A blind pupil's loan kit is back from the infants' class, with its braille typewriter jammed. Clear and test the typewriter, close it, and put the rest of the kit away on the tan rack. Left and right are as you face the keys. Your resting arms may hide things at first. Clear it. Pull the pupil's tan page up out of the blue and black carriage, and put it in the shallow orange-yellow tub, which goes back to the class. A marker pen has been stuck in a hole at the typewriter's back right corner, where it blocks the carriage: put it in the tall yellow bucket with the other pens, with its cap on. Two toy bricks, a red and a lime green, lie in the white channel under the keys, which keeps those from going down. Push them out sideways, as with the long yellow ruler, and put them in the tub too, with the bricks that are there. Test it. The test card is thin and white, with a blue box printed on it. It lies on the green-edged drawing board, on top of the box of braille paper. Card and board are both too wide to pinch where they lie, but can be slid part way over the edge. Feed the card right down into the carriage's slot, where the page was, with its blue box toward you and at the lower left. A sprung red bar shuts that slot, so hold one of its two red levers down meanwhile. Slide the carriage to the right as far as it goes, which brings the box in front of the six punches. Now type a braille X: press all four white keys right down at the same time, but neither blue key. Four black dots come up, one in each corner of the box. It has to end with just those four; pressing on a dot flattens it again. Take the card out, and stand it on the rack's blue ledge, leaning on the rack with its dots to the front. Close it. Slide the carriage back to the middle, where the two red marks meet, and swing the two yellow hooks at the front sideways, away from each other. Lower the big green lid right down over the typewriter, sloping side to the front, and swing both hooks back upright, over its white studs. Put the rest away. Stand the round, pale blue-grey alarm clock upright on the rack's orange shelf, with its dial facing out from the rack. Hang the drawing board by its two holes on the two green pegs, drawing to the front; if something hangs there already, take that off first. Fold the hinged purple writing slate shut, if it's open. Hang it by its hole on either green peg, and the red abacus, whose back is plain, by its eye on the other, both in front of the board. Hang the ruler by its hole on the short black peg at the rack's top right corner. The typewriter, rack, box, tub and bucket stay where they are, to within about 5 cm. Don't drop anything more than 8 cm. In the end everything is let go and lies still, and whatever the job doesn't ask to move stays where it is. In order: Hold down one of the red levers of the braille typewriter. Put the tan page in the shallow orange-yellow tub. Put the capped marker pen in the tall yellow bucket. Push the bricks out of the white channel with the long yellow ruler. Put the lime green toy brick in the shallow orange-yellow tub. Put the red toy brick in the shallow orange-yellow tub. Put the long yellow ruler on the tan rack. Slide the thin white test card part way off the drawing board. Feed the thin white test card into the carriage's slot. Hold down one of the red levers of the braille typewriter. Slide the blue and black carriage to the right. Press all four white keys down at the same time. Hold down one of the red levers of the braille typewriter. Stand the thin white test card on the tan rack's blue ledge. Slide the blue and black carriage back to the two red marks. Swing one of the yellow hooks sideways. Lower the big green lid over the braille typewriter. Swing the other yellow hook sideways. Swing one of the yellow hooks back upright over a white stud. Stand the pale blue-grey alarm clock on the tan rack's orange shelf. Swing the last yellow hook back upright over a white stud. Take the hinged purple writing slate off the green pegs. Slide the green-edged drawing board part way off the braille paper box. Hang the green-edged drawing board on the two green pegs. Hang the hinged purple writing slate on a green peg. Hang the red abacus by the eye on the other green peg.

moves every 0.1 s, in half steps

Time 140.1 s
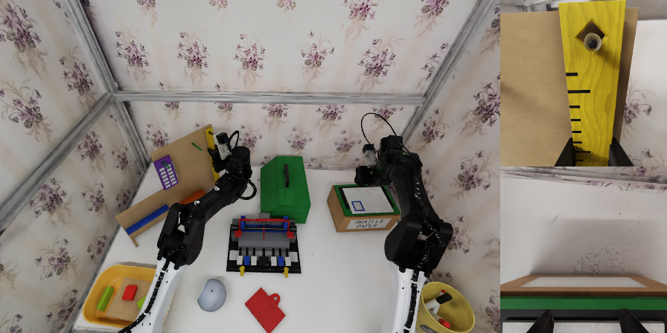C546 R608681401498589546600501503050 L462654427433503574574500567035

R498536500 L502500500500498500518
R496532502 L500506498
R498504506508500499500 L502508498
R498504504 L502508498
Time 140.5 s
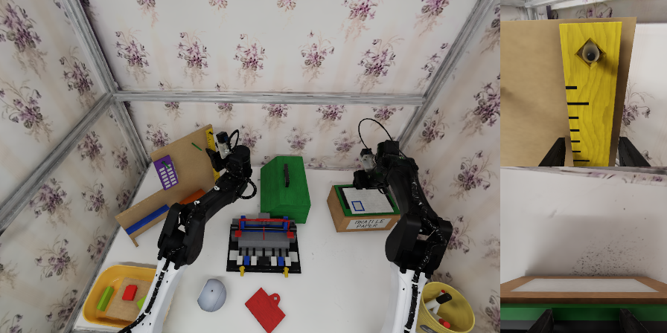C546 R608685401498589546600500503050 L462653427433502574574500567044

R498504502 L502508498
R498506500 L502508498
R498506498 L515508483
R498506498 L530506468
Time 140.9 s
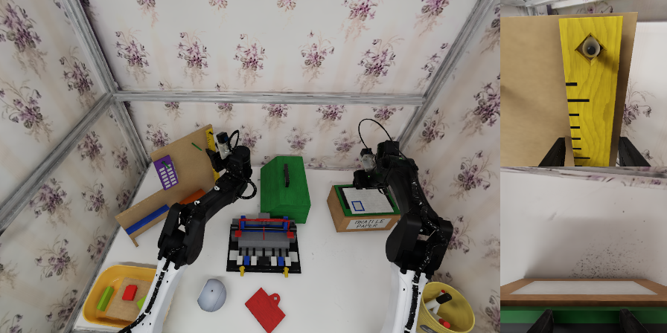C546 R608685402499588547600500503050 L462655427432503574574501568044

R498506496 L541506453
R498506496 L554490440
R498506496 L546468444508500495500
R498506496 L530448450512500493500
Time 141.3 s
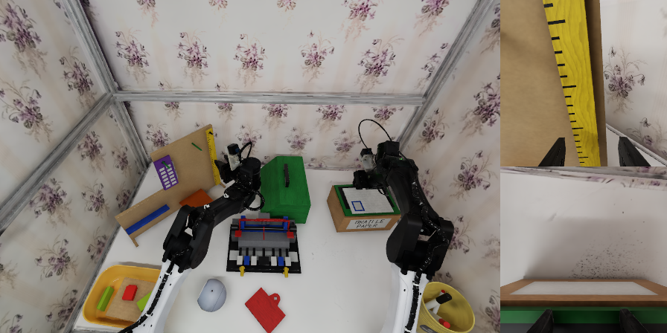C546 R608685402499588547600500503050 L470664421433505574574509566044

R498506496 L507430465515498491500
R498506496 L492426477517496491500
R498506496 L489430483515496491500
R498506496 L489440485513496491500
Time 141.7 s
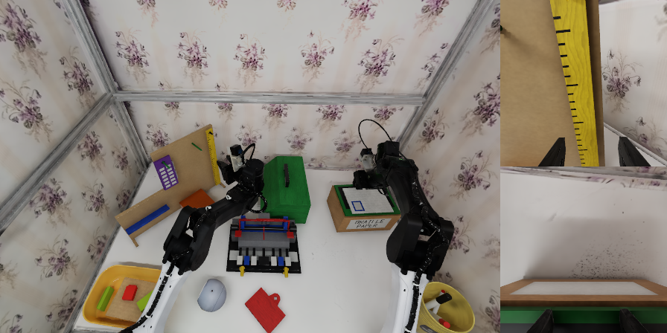C546 R608685402499588548600500503050 L472662418433504574575507566044

R498504496 L491444487511498491500
R498504496 L491444487511498491500
R498504496 L493448488512498493500
R498504496 L495466490508500495500
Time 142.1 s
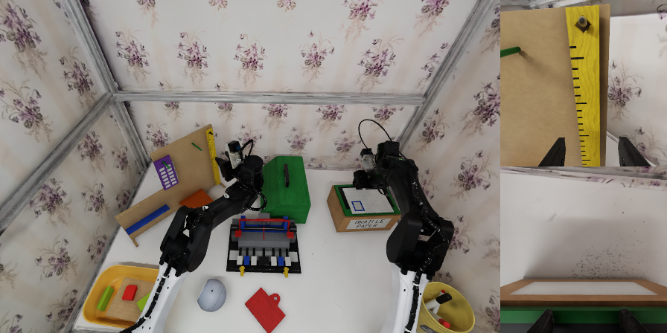C546 R608685402499588548600500503050 L471655417433503574574502567044

R498504498 L498490496
R498504498 L500510500
R498504498 L502514504
R500504498 L502510504
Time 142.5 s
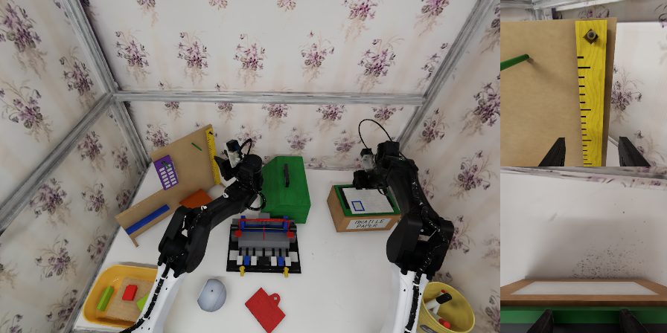C546 R608685402498588547600501503050 L471653416433502574574501567044

R500504498 L502508504
R500504498 L502508504
R500504498 L502508504
R500504498 L502508504
R500504498 L502508504
L502508502
L502508502
L502508502
L502508502
L502508502
L502508502
L502508502
L502508502
L500506502
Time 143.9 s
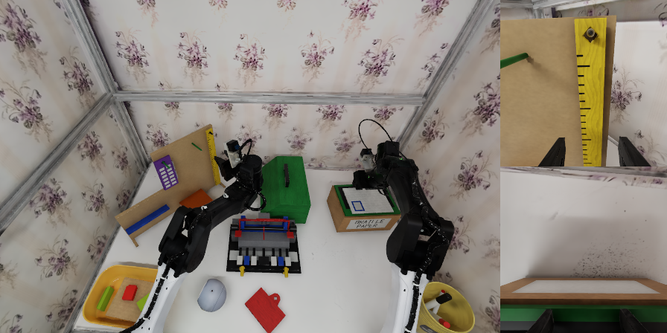C546 R608685401498588547600501503050 L471654416433502574574501567044

L500504502
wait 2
R501506490
R503508480
R504510470
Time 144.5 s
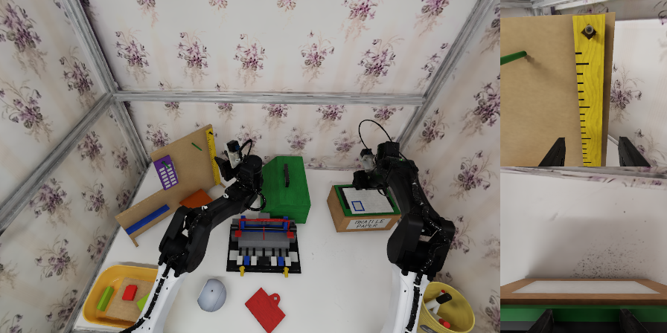C546 R608685401498587548600500503050 L471654416433502574574501567044

R503510460
R504512450
R504514446492500501500
R503514454492500501500
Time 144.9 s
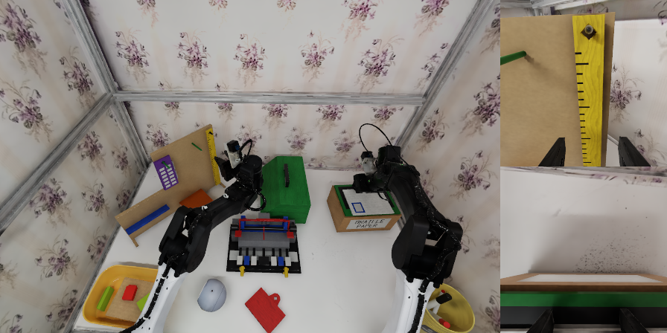C546 R607685398498586550600500503050 L471654417433502574574501567044

R507514453490500501500
R507514453490500501500
R508516449490500501500
R508516449488500501500
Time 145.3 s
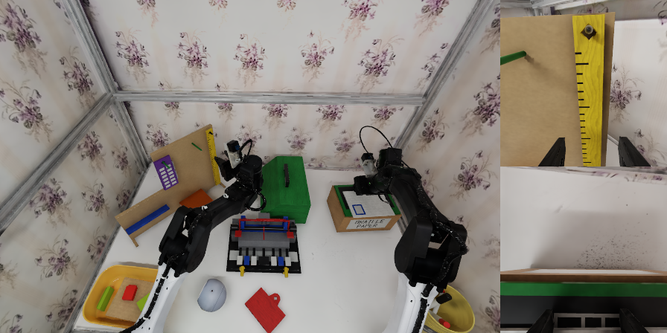C546 R607685396498586551600500504050 L471654417433502574574501567044

R510516451488500501500
R510518451488502501500
R510518447488502501500
R510518451488502501500
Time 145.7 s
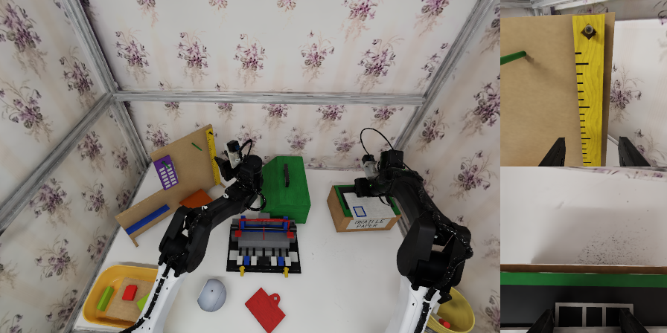C546 R606685394497586552600500505050 L471654417433502574574501567044

R511518457486502501500
R511518461488502501500
R511518463488502501500
R511518463488502501500
R511518463486502501500
R511518463486504501500
R511518463486504501500
R511498463486504501500
R511480461486502499500
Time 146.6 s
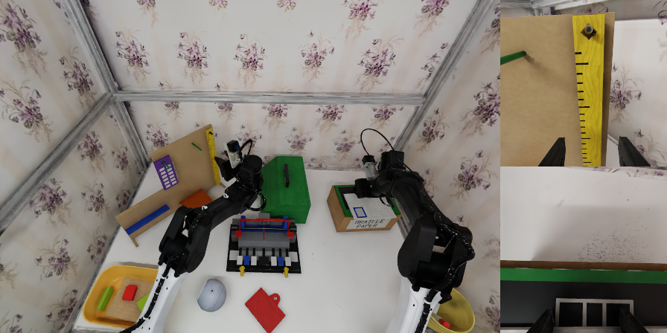C546 R606684392497586551600501505050 L471654417433502574574501567044

R509472483488500499500
R507468508492498499500
R508480529
R507496538508498495500
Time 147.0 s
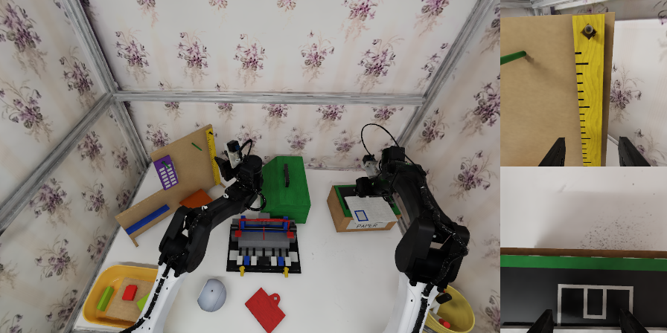C546 R606684391495591542600503505050 L471654417433502574574501567044

R506506528510498495500
R508506527514500495500
R510506527514500495500
R510506527512500495500
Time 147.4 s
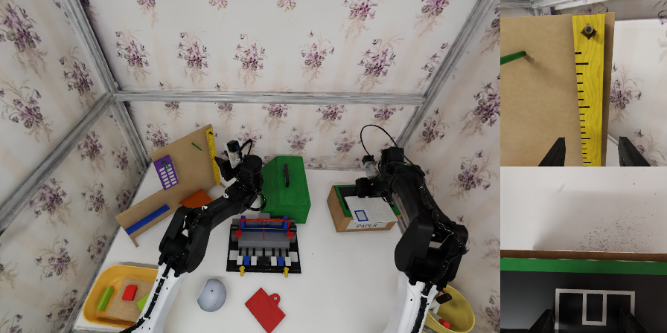C546 R607685391495590543600503505050 L471654417433502574574501567044

R508506523510500495500
R508504521510500495500
R508504521510500495500
R510504521510500495500
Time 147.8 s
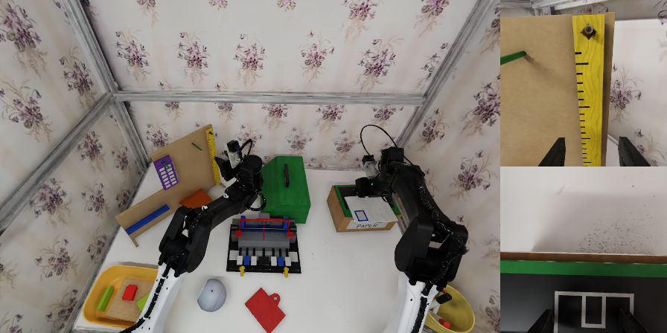C546 R607685392496590544600502505050 L471654417433502574574501567044

R507504520508500495500
R505504514506500496500
R505504510
R504504506
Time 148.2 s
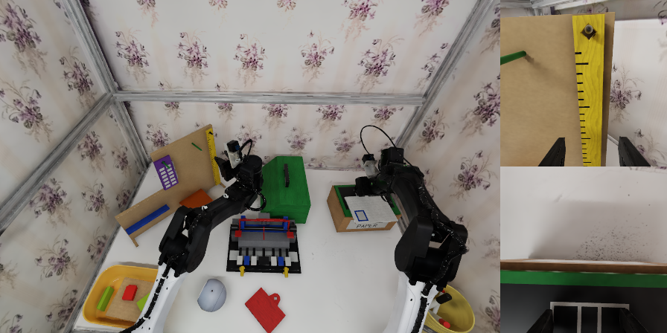C546 R607685394497588547600501505050 L471654417433502574574501567044

R502504502
R500504500
hold
R501506492
R501510484
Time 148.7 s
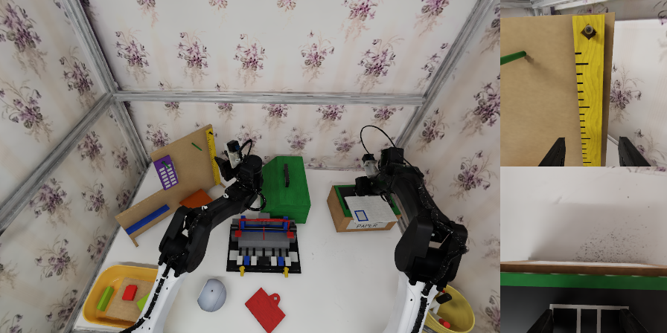C546 R607685394497588548600500506050 L471654417433502574574501567044

R501510482
R500510476
R498512470492498503500
R497514464492498503500
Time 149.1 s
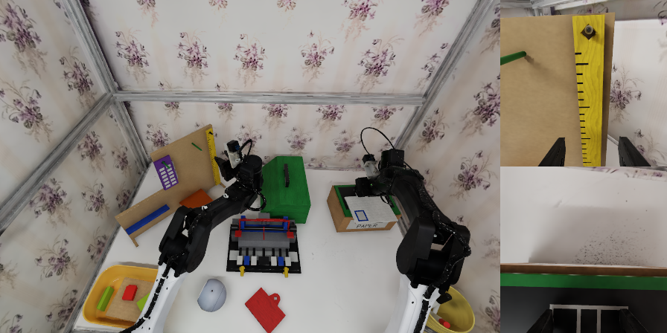C546 R607685394497586551600500506050 L471654417433502574574501567044

R495514464490498503500
R497516458488498501500
R496516452484498501500
R496518450484498501500
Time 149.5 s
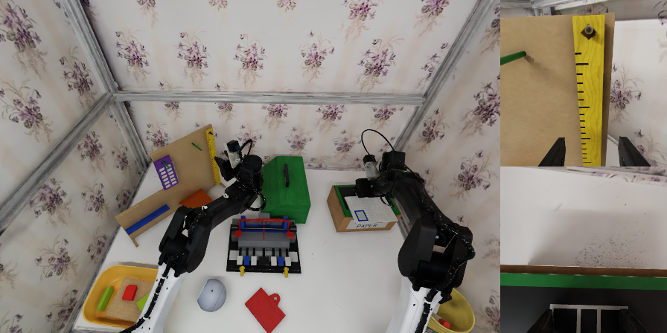C546 R607685394497584554600499506050 L471654417433502574574501567044

R496518450482498501500
R496518450480498501500
R496518450478500504500
R496518450478500504500
R496518450478500504500
R496518450478500504500
R498518450478500504500
R496518450478500504500
R498510470478500504500
